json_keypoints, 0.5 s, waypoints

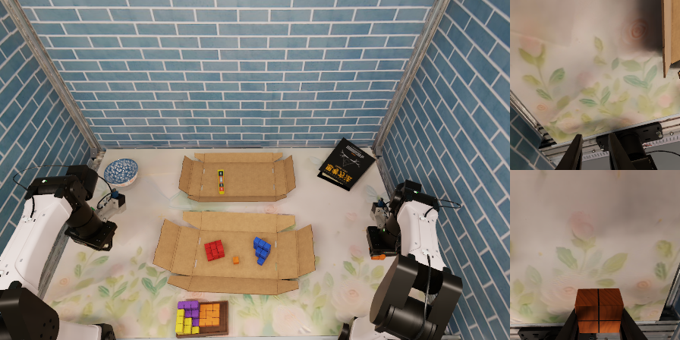R 230 -413 113, -1 1 -100, -3 -100 -1, 34. L 232 326 169, 0 1 -100, -34 -94 -1, 25. Camera -119 -62 895, 64 -1 -77, -1 -100 0
{"right": {"points": [230.3, -413.7, 232.8, 230.3, -385.8, 113.0, 228.9, -440.1, 112.6]}, "left": {"points": [232.1, 325.0, 289.2, 224.1, 304.5, 169.1, 239.4, 347.1, 169.3]}}

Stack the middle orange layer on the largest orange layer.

{"right": {"points": [184.8, -266.3, 238.1, 169.9, -246.7, 118.1, 192.4, -289.9, 118.2]}, "left": {"points": [232.2, 325.1, 289.2, 224.3, 304.8, 169.1, 239.5, 347.1, 169.3]}}
